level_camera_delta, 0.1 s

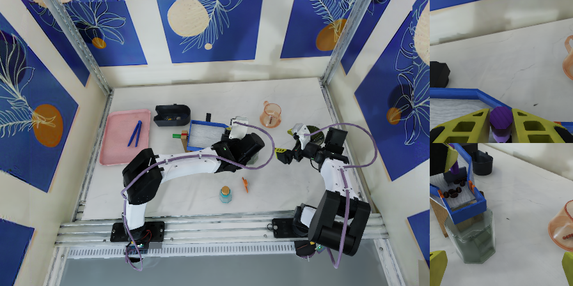R 220 773 468, -73 33 60, 64 -1 77, 93. L 31 751 509, -3 38 92, 98 18 -4, 15. Camera 935, -4 86 52, 100 5 0

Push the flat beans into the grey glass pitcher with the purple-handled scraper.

R500500500500500500501 L516504487497503499485
